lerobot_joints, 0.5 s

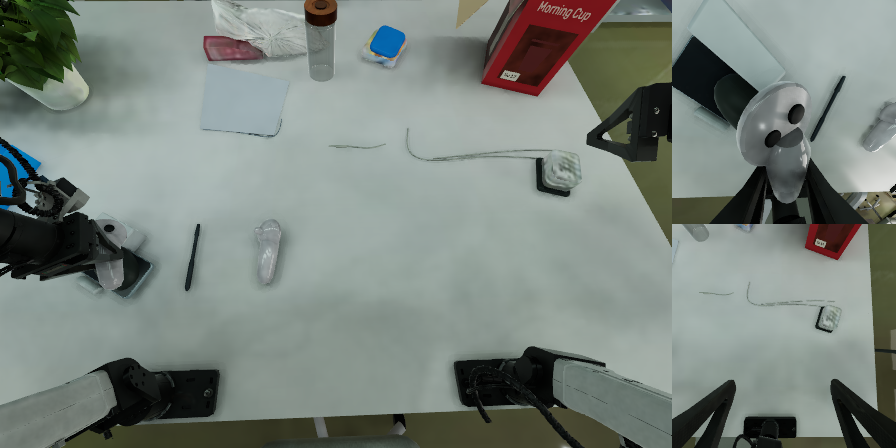R joints -12 76 99 -83 -5 -11, 278 -351 317, 51 -1 -86, 1 -100 2, 94. L joints 28 81 60 -70 10 9, 214 389 108, 7 -16 -98, 31 -93 17, 37. Camera 67 10 559, 40 -3 -91, -3 -100 1
{"right_j1.pos": -11.7, "right_j2.pos": 76.1, "right_j3.pos": 99.0, "right_j4.pos": -82.7, "right_j5.pos": -5.2, "right_j6.pos": -11.3, "right_grip.pos": 100, "left_j1.pos": 27.8, "left_j2.pos": 81.4, "left_j3.pos": 60.5, "left_j4.pos": -70.0, "left_j5.pos": 9.9, "left_j6.pos": 9.5, "left_grip.pos": 39}

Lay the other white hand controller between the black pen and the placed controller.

{"right_j1.pos": -11.7, "right_j2.pos": 76.1, "right_j3.pos": 99.0, "right_j4.pos": -82.7, "right_j5.pos": -5.2, "right_j6.pos": -11.3, "right_grip.pos": 100, "left_j1.pos": 8.5, "left_j2.pos": 77.5, "left_j3.pos": 56.7, "left_j4.pos": -67.3, "left_j5.pos": 5.7, "left_j6.pos": -1.8, "left_grip.pos": 23}
